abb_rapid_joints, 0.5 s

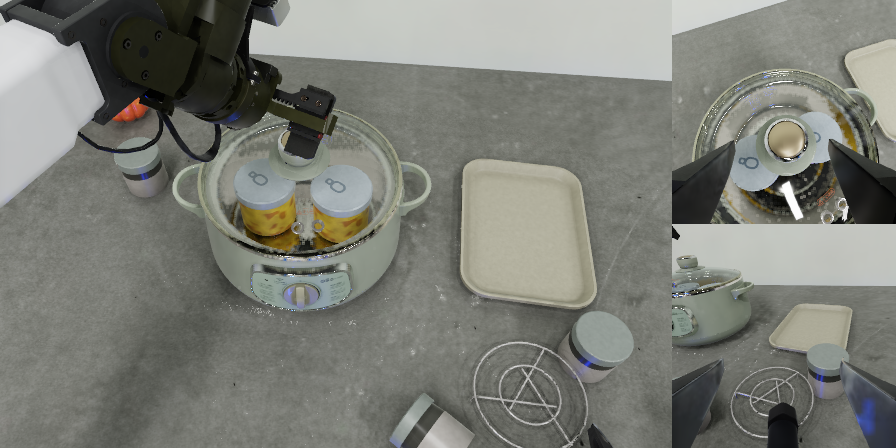R joints 2 1 1 -10 -18 3, 229 -241 140, 92 34 -20, 33 -94 -12, 89. L joints -24 109 109 -48 -1 0, 473 99 238, 59 -25 -77, -39 -92 0, 71. Camera 73 6 605, 60 6 -80, 9 -100 0
T_ROB_R: MoveAbsJ [2.1,1.2,1.4,-10.1,-18.4,3.1], vmax, fine, tool0;
T_ROB_R: g_MoveTo 88.6;
T_ROB_L: MoveAbsJ [-23.6,108.7,108.8,-48.4,-1.2,-0.2], vmax, fine, tool0;
T_ROB_L: g_MoveTo 70.6;

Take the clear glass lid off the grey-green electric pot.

T_ROB_L: MoveAbsJ [-24.0,111.6,108.4,-45.2,-1.4,-0.3], vmax, fine, tool0;
T_ROB_L: g_MoveTo 70.4;
